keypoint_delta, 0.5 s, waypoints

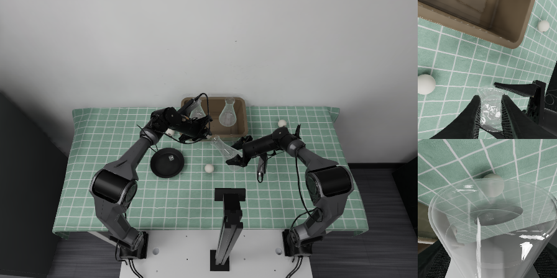R 92 881 465, -74 67 6, -26 -21 -94, 71. L -7 797 511, 57 79 23, 74 -62 28, 18. Camera 1013, 0 85 52, 100 0 0

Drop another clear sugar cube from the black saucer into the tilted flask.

R500500500490491461511509539 L499494497490509496517488506
